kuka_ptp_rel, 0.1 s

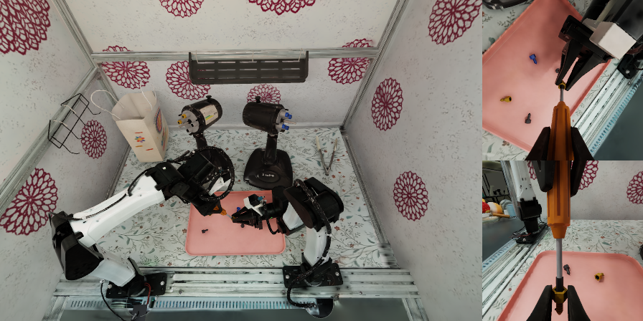R joints 23 107 17 76 -75 -8, 188 -50 101, -14 99 -6, 99 13 -7, 14. L joints -50 89 83 -63 16 -3, 184 10 197, 1 -44 -90, -77 -57 27, 19. Camera -159 -76 894, 61 0 -79, -5 -100 -3

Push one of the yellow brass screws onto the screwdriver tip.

R: PTP_REL {A1 0.07, A2 -0.47, A3 0.46, A4 -0.08, A5 -0.31, A6 -0.29}
R: GRIP(0.0)
L: PTP_REL {A1 -0.07, A2 0.45, A3 -0.28, A4 0.05, A5 0.12, A6 4.20}
L: GRIP(0.0)
